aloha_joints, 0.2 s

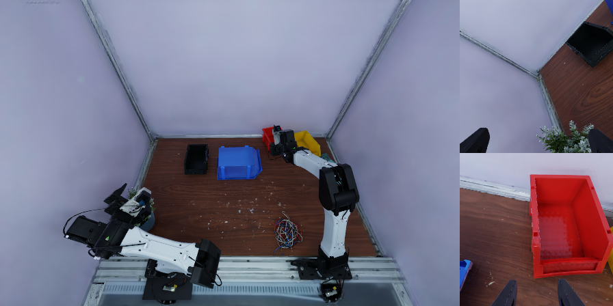R joints 15 119 88 -8 5 -1, 559 -176 122, 77 10 -63, 19 -98 6, 40. L joints 78 42 52 -63 70 102, 181 400 293, 96 1 -27, -20 -64 -74, 89. Camera -124 56 881, 64 2 -77, 1 -100 -1
[1.364, 0.725, 0.904, -1.100, 1.219, 1.772, 0.98, 0.256, 2.082, 1.532, -0.135, 0.093, -0.019, 0.44]

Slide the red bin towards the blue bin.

[1.414, 0.740, 0.897, -1.190, 1.200, 1.812, 0.98, 0.228, 2.163, 1.644, -0.173, -0.011, -0.033, 0.44]
